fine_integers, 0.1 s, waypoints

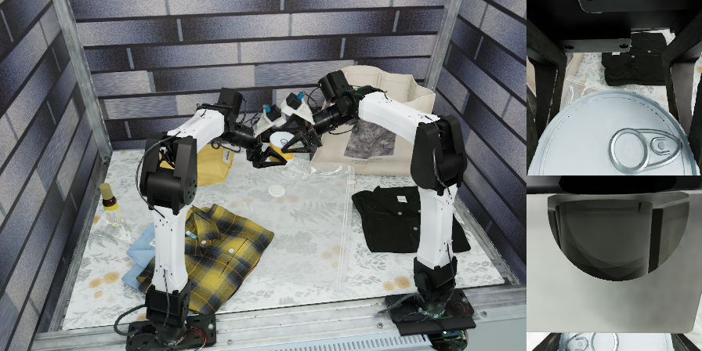R 370 -3 263, 6 87 -49, 100 -4 4, 72. L 372 7 230, 0 -88 -47, -100 4 -8, 88. Camera -498 152 874, 76 -9 -64, -11 -99 0
37033,-267,26323,-16076,-15715,-9791,7164,37173,744,23005,15100,-16396,9825,8832

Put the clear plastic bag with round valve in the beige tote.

37137,-3801,29323,-16541,-15113,-10503,3050,36852,6819,23005,15283,-16341,9659,8930
